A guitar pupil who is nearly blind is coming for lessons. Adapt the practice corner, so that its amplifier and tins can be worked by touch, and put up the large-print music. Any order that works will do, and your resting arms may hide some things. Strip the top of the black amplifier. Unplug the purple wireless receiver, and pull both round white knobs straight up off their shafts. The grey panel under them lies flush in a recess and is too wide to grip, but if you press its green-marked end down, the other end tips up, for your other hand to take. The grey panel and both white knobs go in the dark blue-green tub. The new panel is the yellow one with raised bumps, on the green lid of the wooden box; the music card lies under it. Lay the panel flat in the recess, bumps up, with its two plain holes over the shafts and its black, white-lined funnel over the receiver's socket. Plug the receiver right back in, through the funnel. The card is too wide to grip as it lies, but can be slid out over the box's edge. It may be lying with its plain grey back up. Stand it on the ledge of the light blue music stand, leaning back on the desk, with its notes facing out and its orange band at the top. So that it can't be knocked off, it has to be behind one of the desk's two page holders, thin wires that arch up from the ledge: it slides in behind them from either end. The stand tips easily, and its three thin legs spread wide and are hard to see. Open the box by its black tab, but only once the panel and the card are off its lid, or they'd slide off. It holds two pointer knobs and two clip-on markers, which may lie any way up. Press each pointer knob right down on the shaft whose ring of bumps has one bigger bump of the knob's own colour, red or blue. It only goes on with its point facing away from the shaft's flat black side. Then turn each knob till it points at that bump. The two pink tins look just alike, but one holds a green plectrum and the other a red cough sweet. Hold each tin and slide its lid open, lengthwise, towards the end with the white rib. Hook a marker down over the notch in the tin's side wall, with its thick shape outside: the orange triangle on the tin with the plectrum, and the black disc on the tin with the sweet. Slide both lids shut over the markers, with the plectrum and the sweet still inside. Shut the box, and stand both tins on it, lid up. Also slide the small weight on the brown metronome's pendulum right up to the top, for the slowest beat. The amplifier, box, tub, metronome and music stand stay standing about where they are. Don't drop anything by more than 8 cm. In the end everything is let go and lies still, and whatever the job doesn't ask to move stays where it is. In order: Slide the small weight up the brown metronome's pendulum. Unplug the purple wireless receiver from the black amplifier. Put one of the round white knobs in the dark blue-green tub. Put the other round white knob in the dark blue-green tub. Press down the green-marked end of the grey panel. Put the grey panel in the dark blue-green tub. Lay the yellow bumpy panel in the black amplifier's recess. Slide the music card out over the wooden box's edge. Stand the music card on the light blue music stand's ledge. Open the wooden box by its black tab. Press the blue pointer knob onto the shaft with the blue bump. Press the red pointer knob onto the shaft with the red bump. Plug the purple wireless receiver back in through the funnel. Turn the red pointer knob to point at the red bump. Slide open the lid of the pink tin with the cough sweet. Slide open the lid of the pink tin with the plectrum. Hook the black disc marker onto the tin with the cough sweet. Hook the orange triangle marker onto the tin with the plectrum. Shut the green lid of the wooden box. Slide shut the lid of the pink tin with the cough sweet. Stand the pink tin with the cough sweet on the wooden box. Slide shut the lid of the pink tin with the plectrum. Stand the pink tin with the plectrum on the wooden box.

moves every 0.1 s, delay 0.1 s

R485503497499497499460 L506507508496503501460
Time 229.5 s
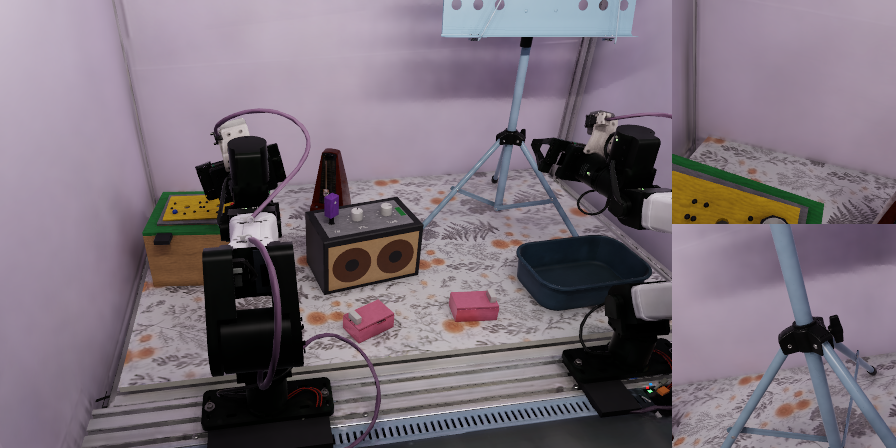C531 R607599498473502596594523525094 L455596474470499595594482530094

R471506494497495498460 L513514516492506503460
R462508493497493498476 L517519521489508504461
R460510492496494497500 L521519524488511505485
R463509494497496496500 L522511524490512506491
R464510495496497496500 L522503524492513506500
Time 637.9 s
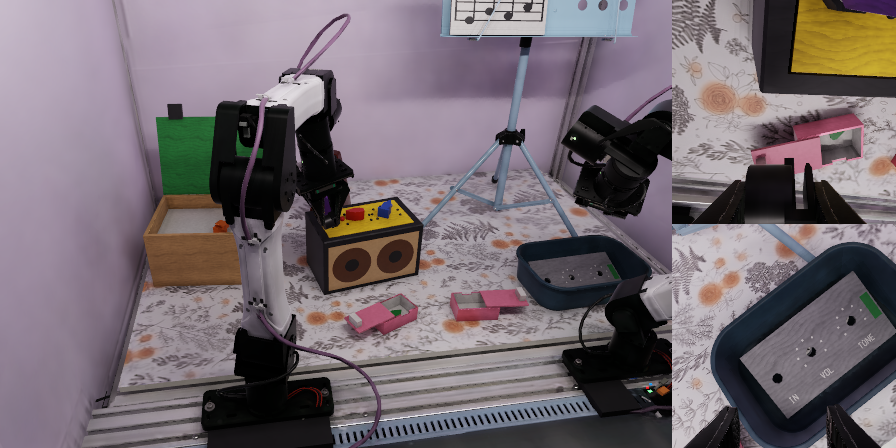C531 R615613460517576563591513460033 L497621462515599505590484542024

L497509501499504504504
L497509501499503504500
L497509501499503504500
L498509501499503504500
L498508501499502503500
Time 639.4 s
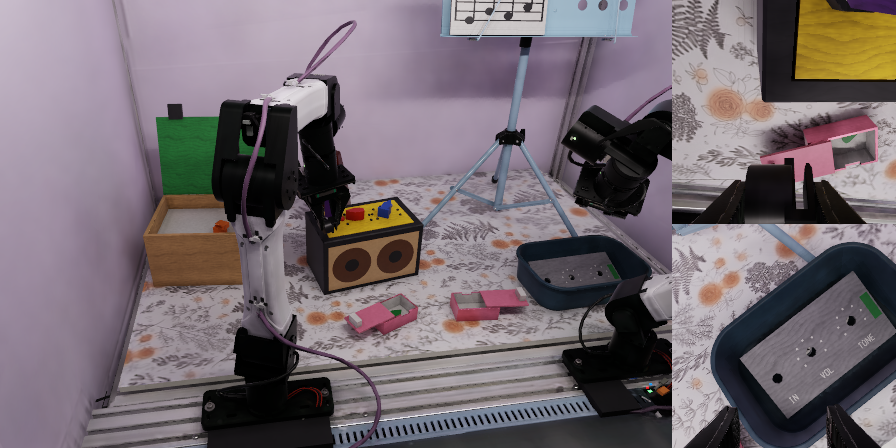C531 R615613460517576563591513460033 L497623462512599503592488538025

hold
L500498500500499500490
hold
L500498500500500500504
hold
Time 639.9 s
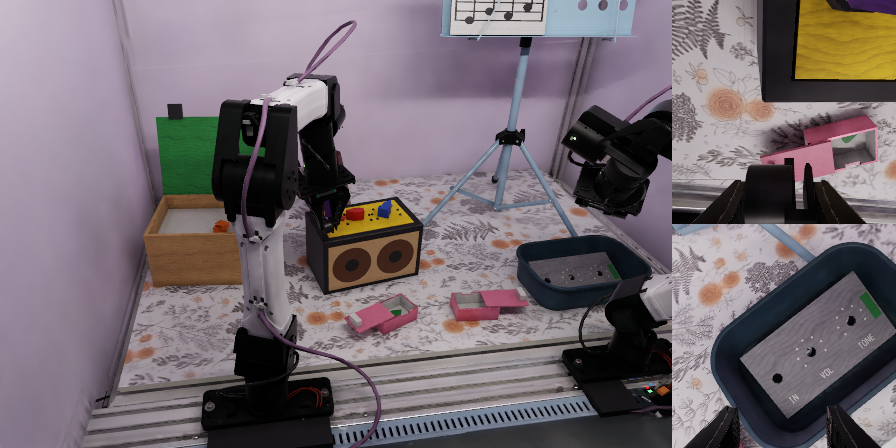C531 R615613460517576563591513460033 L497623462512599503592488538025

L500498500500500500490
L511500498501508501490
L521502496502516501490
L531504494502523502504
L533506494502527502500
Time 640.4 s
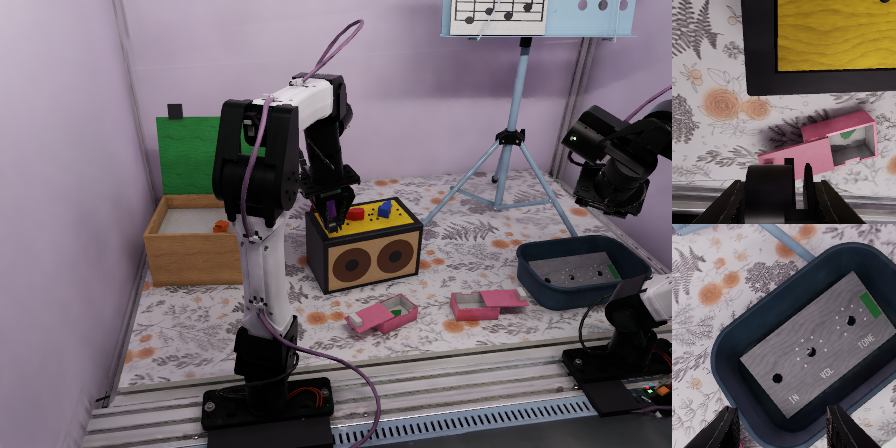C531 R615613460517576563591513460033 L500623461511599503594488531024

L533507496502528502500
L533507498503529502490
L534507501504529502490
L535507502505529501490
L535508504505529501504
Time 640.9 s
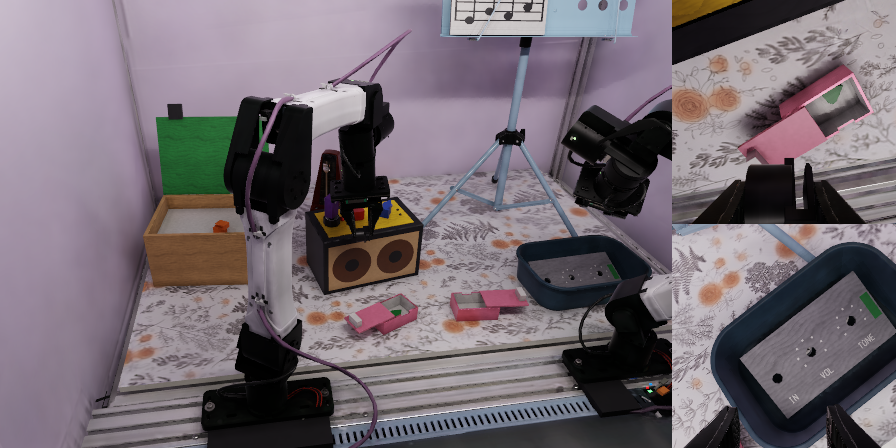C531 R615613460517576563591513460033 L513626458509600499600491497025

L535508505505529501500
L536508506505530501490
L537509506505530500490
L538510506505530500504
L538510507505530500500
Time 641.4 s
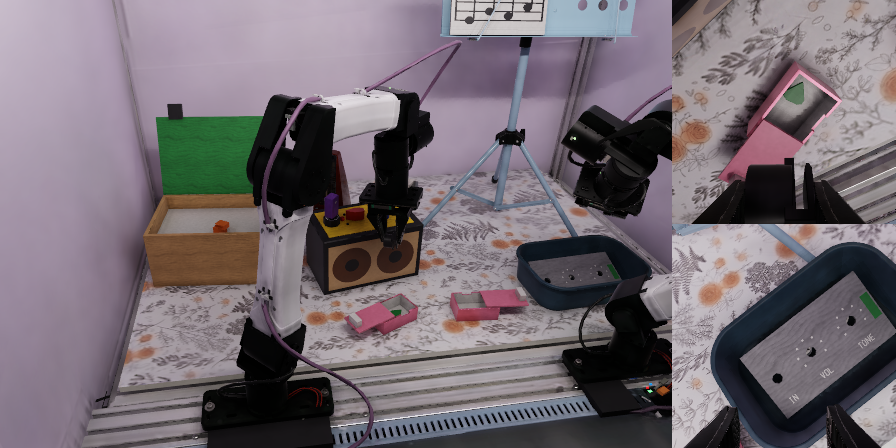C531 R615613460517576563591513460033 L527629457506600499593494463025

L539510508505530500500
L539511508505530500490
L538512508504531500490
L538512508504531500504
L539513509504531500500
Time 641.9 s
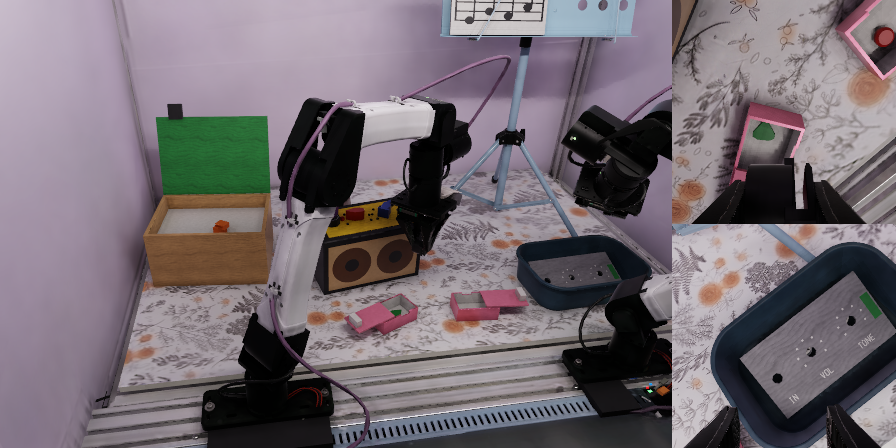C531 R615613460517576563591513460033 L541633459505600500575496433025

L539513509504531501500
L539514509503531501490
L539515509503531501490
L537517508502531502504
L534517507502530503500
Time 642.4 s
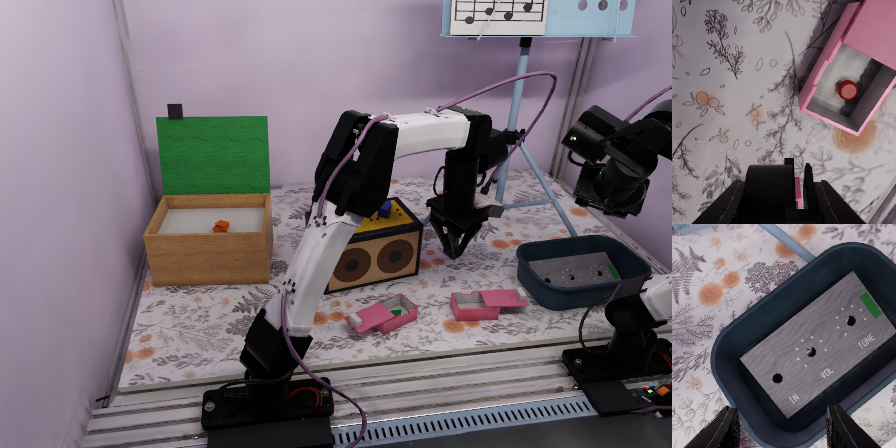C531 R615613460517576563591513460033 L557638463505600503547500412024

L523512504501523503500
L518511503500521503490
L514509502500519503490
L515508503500518502504
L514510501500516503500
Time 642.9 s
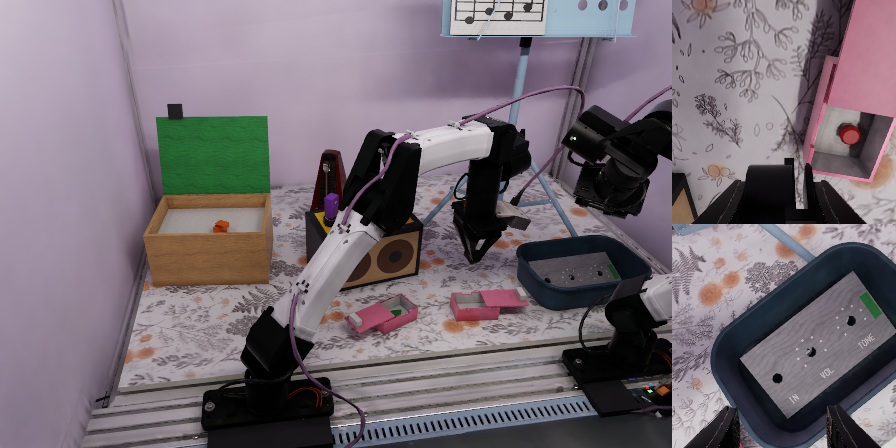C531 R615613460517576563591513460033 L567643467505600504523503403025

L507508497499512503490
L504508495499509503490
L500508494499506503504
L502509495499505502500
L503512494499504501500
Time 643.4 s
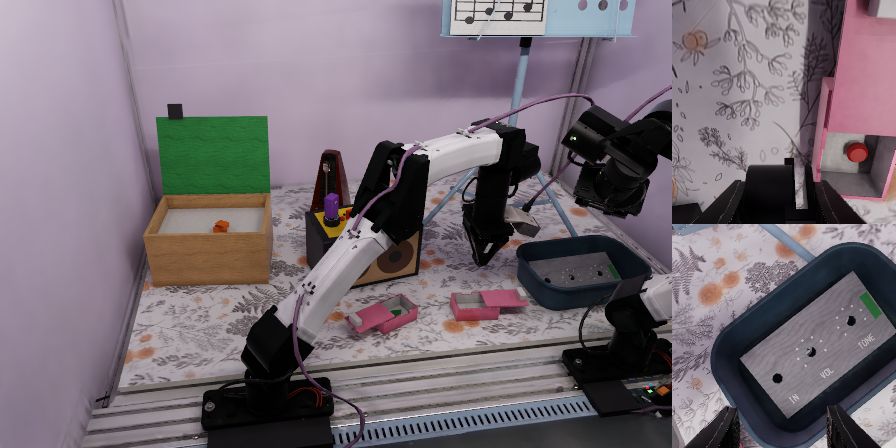C531 R615613460517576563591513460033 L571645467503600504513504401025

L503514494499504501490
L503516494499504502490
L504512496499503501490
L504508498500503500504
L503508499
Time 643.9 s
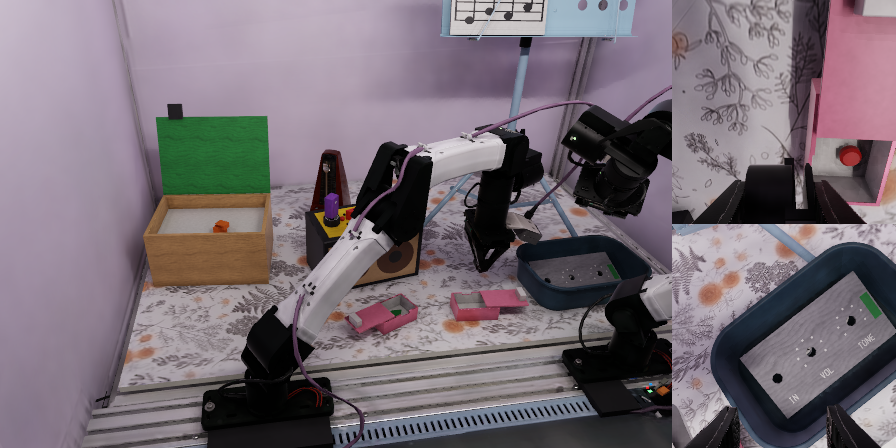C531 R615613460517576563591513460033 L571647465502600503511503401025

L503507500500502500490
L502507500
L502507499500502500504
L502507499
L501506499500502500490
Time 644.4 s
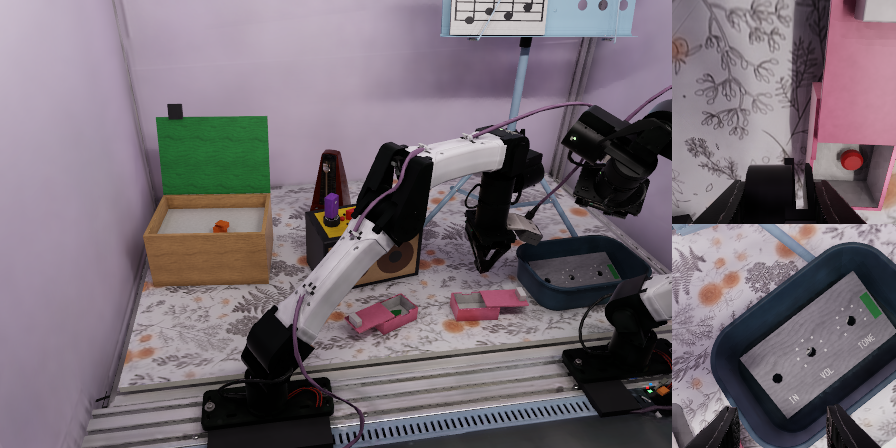C531 R615613460517576563591513460033 L572648465502600504510503401025

L500503499
hold
L500499500500500500504
L500496500
L500495501500499499490
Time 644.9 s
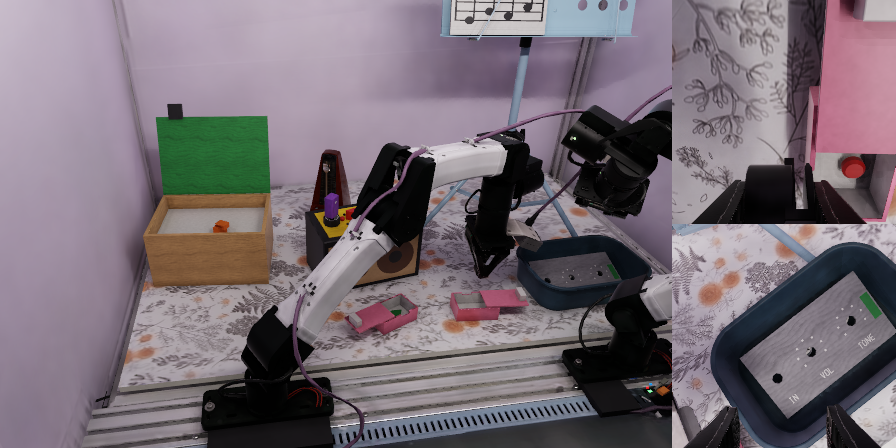C531 R615613460517576563591513460033 L572650465501600503508503400025

L500495500
L500495500
L500495500500500499504
L500495500
L500496500500499499490
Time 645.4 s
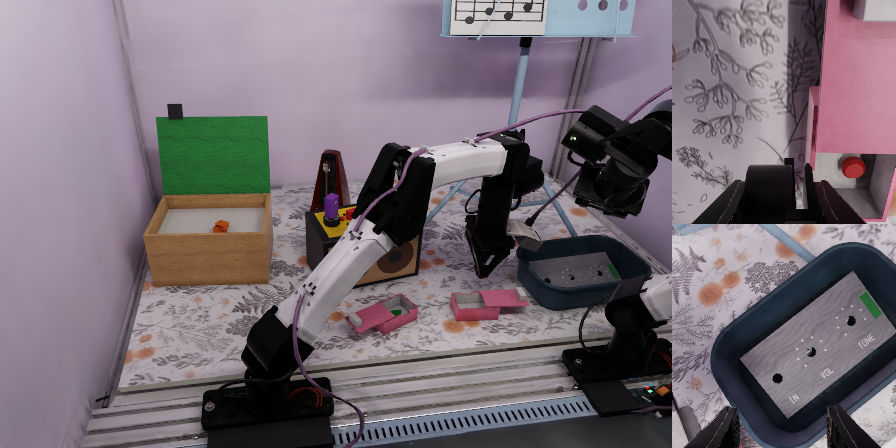C531 R615613460517576563591513460033 L572650465501600503508503400025

L500496500
L500496500500500499504
L500496500
L500496500500500499490
L500496500
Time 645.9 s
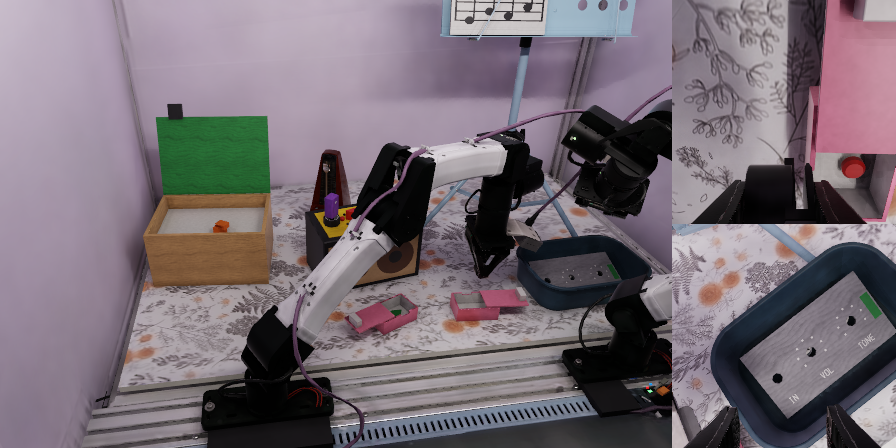C531 R615613460517576563591513460033 L572650465501600503508503400025

L501496500500500499504
L501496500
L501496500500500499490
L498499500
L496502500500500499504
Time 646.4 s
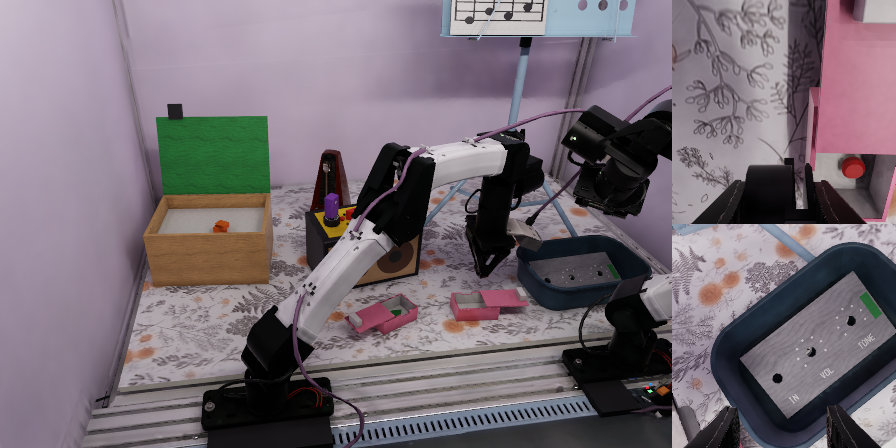C531 R615613460517576563591513460033 L572650465502600503508503400025

L492507499
L492513498500500499490
L492518499
L493518502
L497514505501501498504
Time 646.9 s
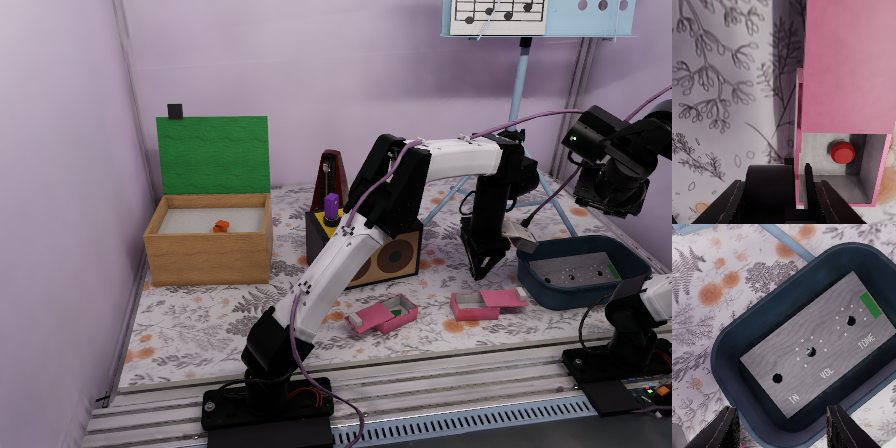C531 R615613460517576563591513460033 L569650463502600502508502400025

L497513505
L496513504501501499490
L495514502
L497512501500501499504
L499510501
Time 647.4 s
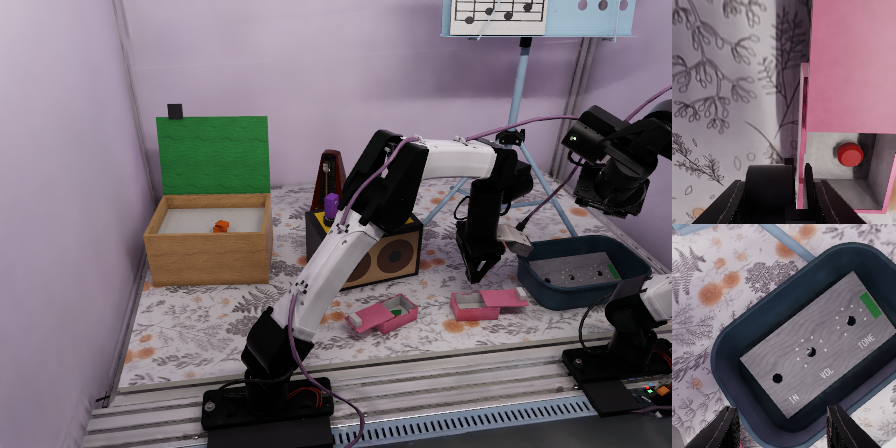C531 R615613460517576563591513460033 L567653463503600503508503400025

L500509500500501500490
L501508499
L501509498499502501504
L501509497
L501509498500502501490
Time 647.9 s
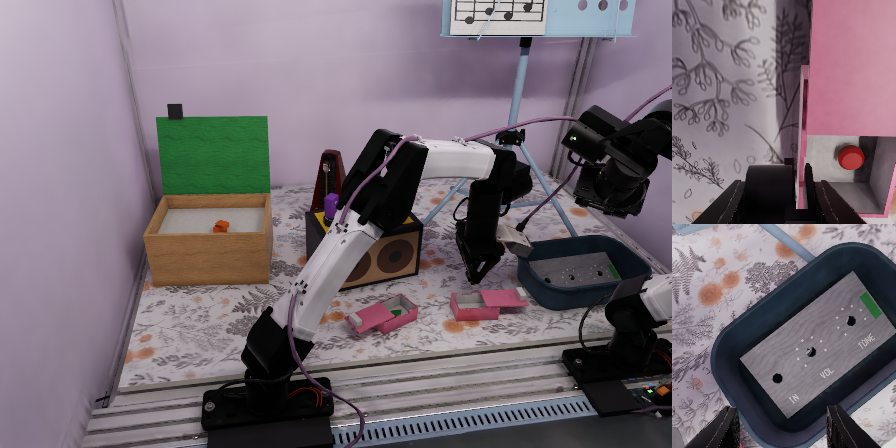C531 R615613460517576563591513460033 L567653463504600504508503400025

L500509499
L500509499
L500509499500501501504
L500509499
L499509499499501501490
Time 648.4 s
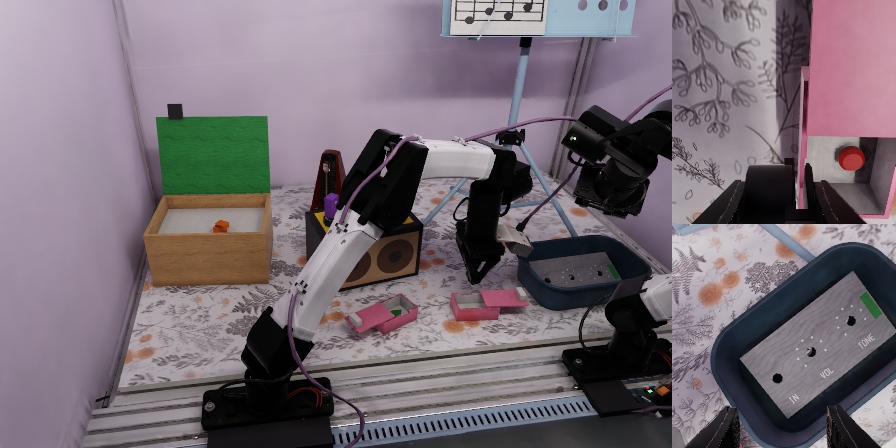C531 R615613460517576563591513460033 L568653463505600504508504400025

L499508499
L499506499499501501504
L499505499
L499505499499500501490
L499504499
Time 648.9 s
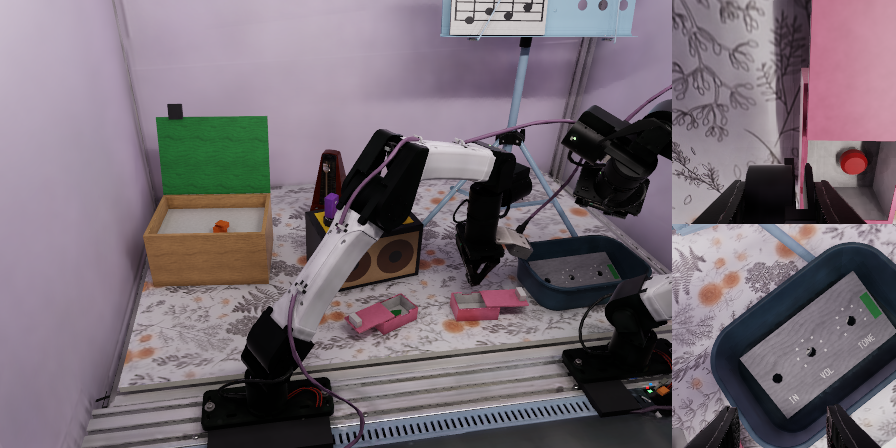C531 R615613460517576563591513460033 L568654463504600504506504400025

L499503499499500501504
L499503499
L499503499499500501490
L500503499
L500503499500500500504
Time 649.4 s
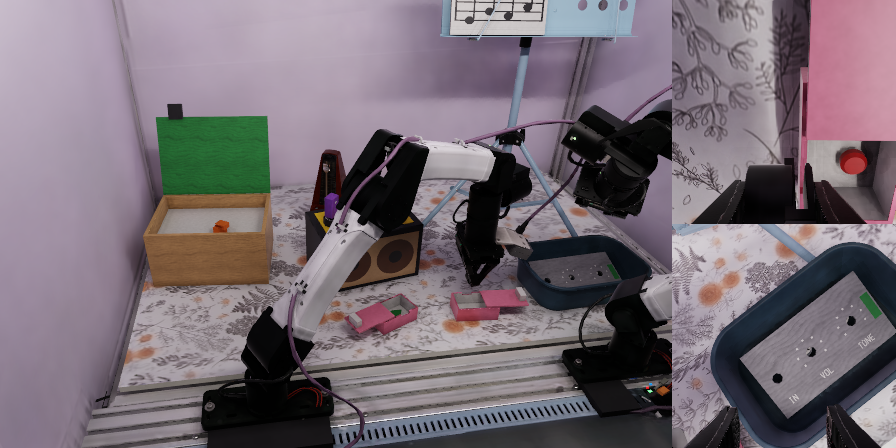C531 R615613460517576563591513460033 L568654463504600504506503400025

L500503499
L500503499500500500490
L500501500
L501500500500500500504
hold
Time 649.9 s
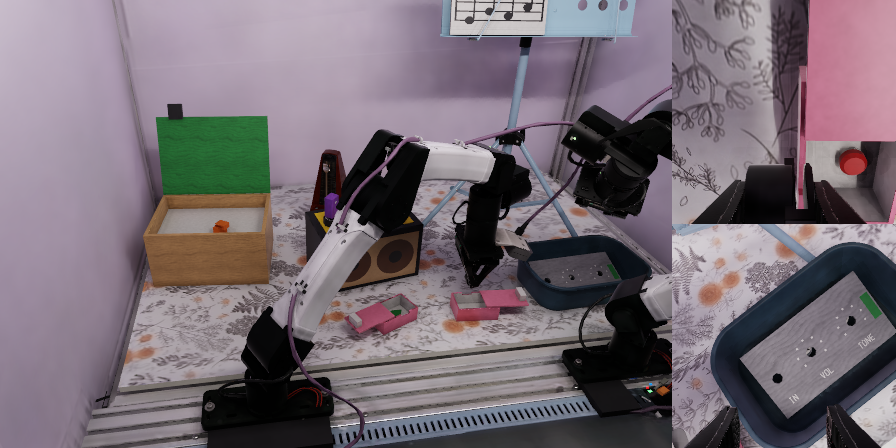C531 R615613460517576563591513460033 L567655463504600503506503400025

L500503500499500501490
L500506500
L499508499499500502504
L499508500
L499507500499500502490
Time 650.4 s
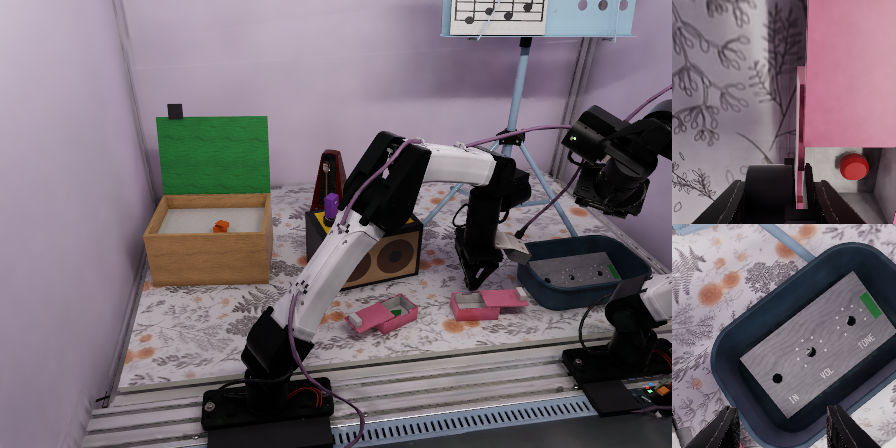C531 R615613460517576563591513460033 L567656463503600502506502400025

L499509499
L498511499498500502504
L498510499498500502500
L499508499499500502490
L498508499
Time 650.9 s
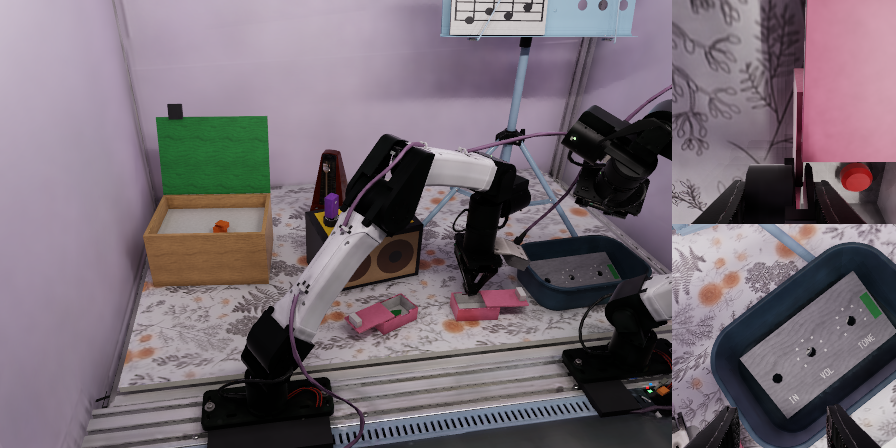C531 R615613460517576563591513460033 L567660462501600501506501400025

L498508499499500502490
L498507499499500502504
L498505500
L499503500499500501490
hold
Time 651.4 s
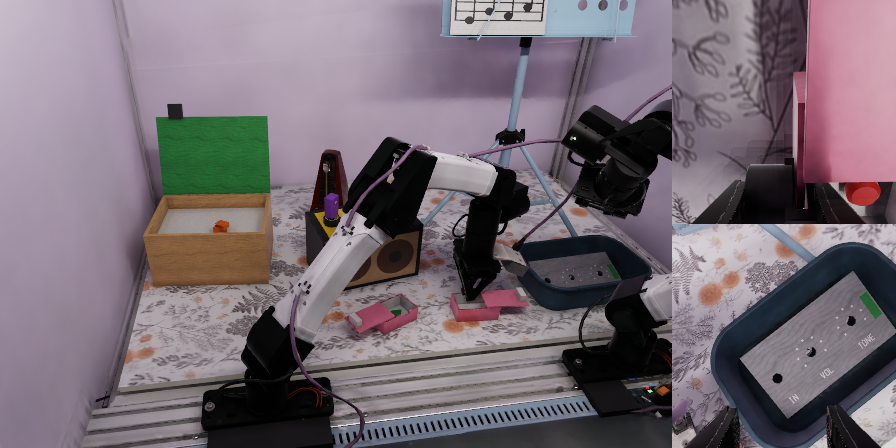C531 R615613460517576563591513460033 L566663462499600499506499400025

L499499500500500501504
hold
L497499500499499501490
L495499500499499502490
L493499500499499503490
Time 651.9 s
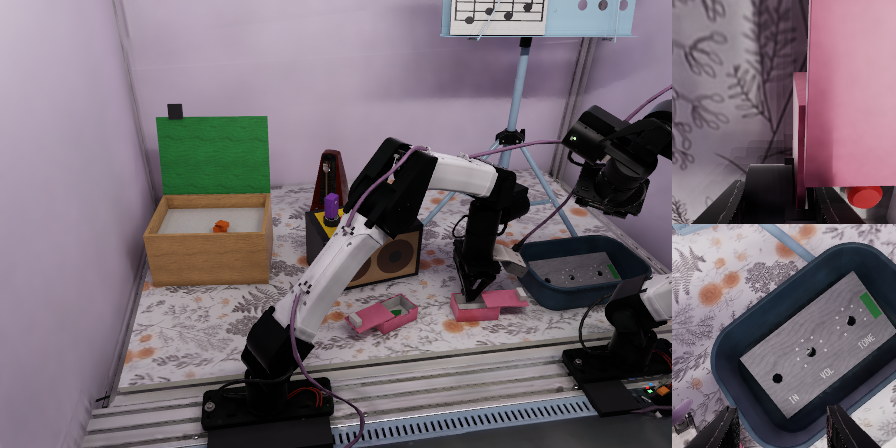C531 R615613460517576563591513460033 L566663462499600499506499400025

L490499500498498503504
L491499500498498503500
L492499500498499503490
L493501499498499503490
L494502499498499503504
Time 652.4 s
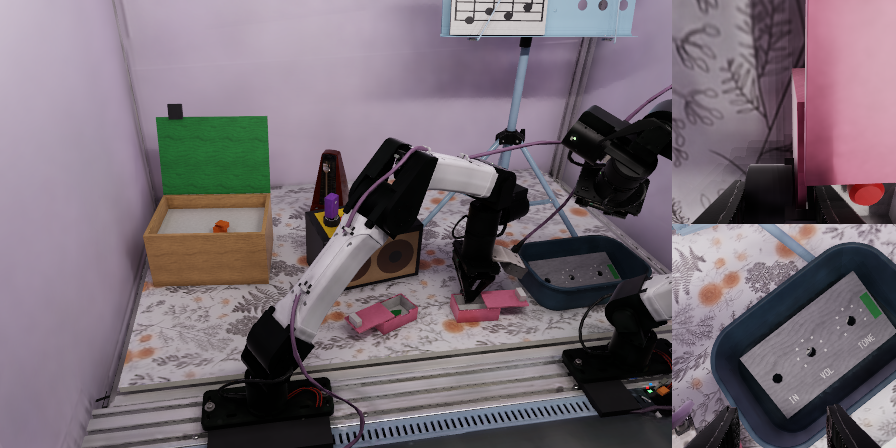C531 R615613460517576563591513460033 L566663461498600498506499400025

L494502500498499503500
L494502500498499503490
L494502500499499503490
L494502500
L494502500499499502504
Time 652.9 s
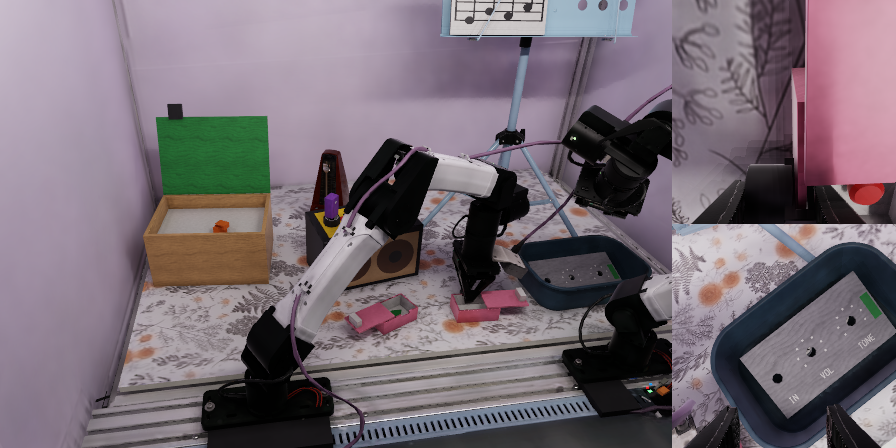C531 R615613460517576563591513460033 L566663461497600498506498400025

L494502499
L494502499499499502490
L495502499
L496501500499499502504
L498500500
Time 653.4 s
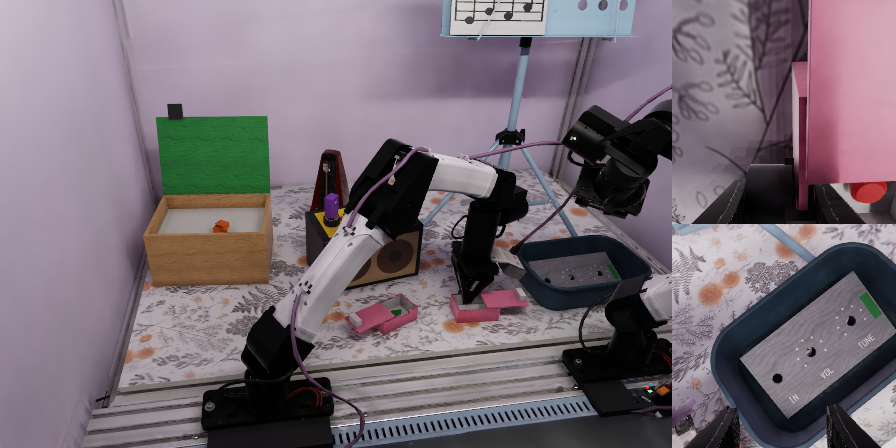C531 R615613460517576563591513460033 L565664461496600497507497400025

L498500500500500501490
hold
hold
L500500501500500500504
L500500500500500500514
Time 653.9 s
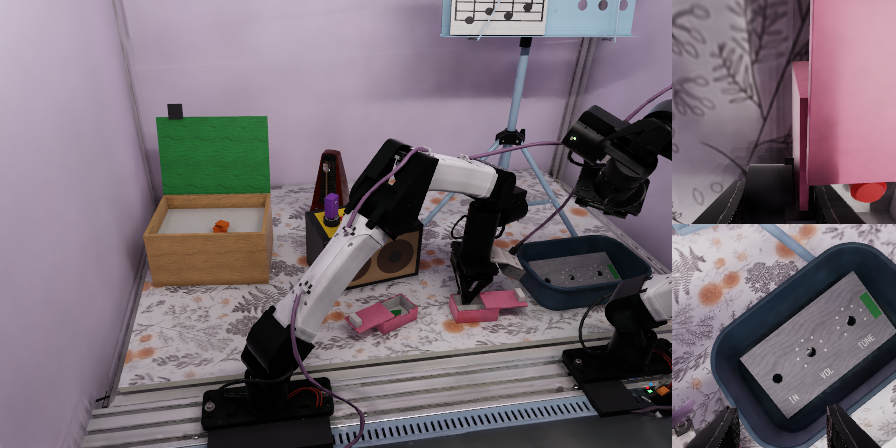C531 R615613460517576563591513460033 L564664461495600497507497400025

L500500500500500500513
L500500500500500499510
L502497501
L503489501
L503481501
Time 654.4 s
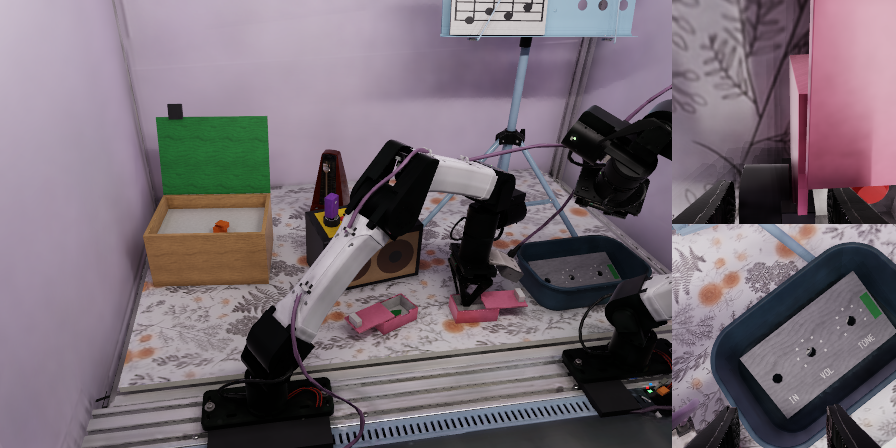C531 R615613460517576563591513460033 L563665461494600495507496400037

L503474501
L504467501
L505462502502500497500
L504461501502500497500
L503469500
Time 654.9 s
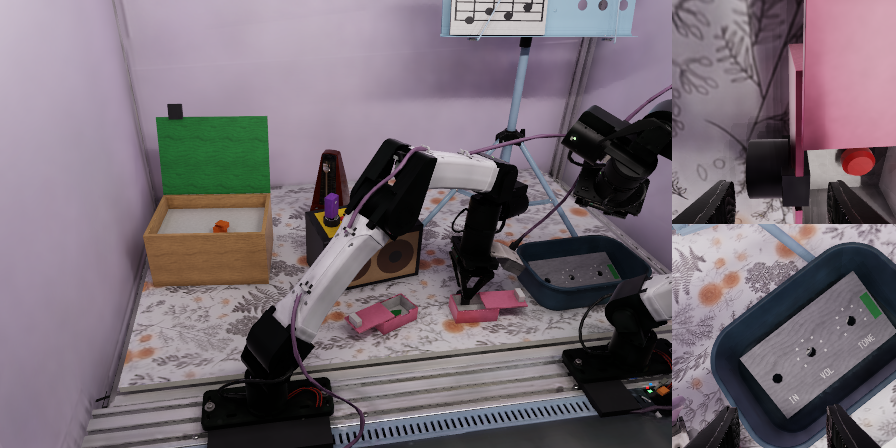C531 R615613460517576563591513460033 L564659461493600495507496400037

L502477499
L501483499
L503484500
L504484501502500497500
L505484502502500497500
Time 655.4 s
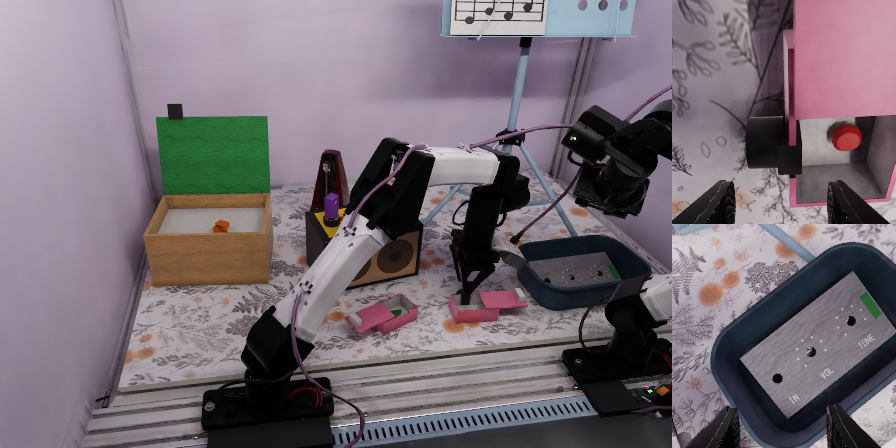C531 R615613460517576563591513460033 L563656460492600494507495400037

L505485502502500496500
L504488501502500497500
L502493500
L501496499
hold
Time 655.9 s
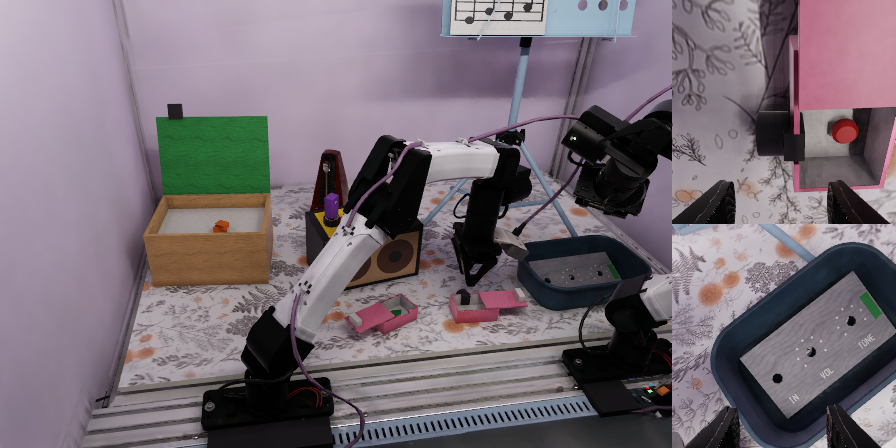C531 R615613460517576563591513460033 L564653461495600496507497400037

hold
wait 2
L487495499502493500500
L473488498504485500500
L474487499504486499500
L473482506507482497500
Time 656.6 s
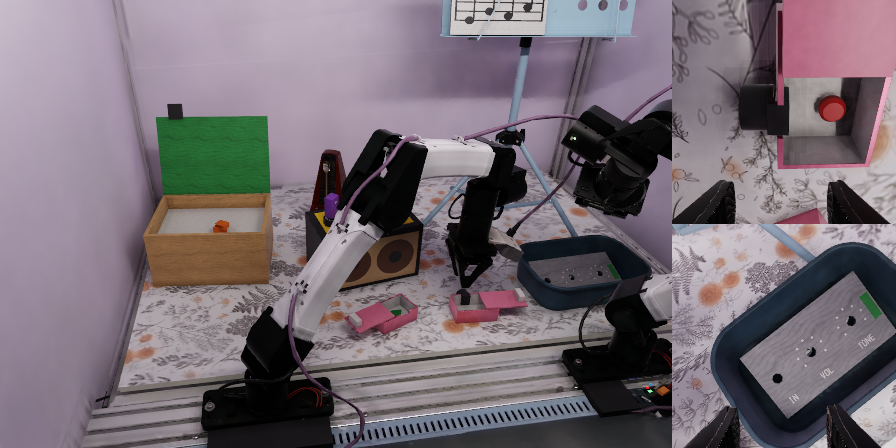C531 R615613460517576563591513460033 L559651458493600495513496401037

L472485510509479497500
L476496507506483500500
L473495507507481500500
L472492509508479499500
L462492507508475500500
